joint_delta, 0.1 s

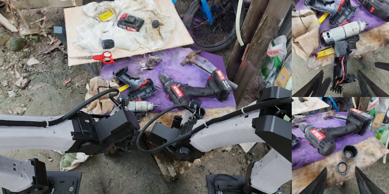R joints 65 95 35 -23 58 80, 230 -151 46, 80 -29 -53, -33 -94 2, 59. L joints -66 78 36 -23 -27 -41, 186 86 67, 58 -16 -80, -31 -95 -4, 71. Camera -117 -5 703, 56 1 -83, 2 -100 0

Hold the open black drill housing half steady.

R499502500502516504499 L499504502502488491499
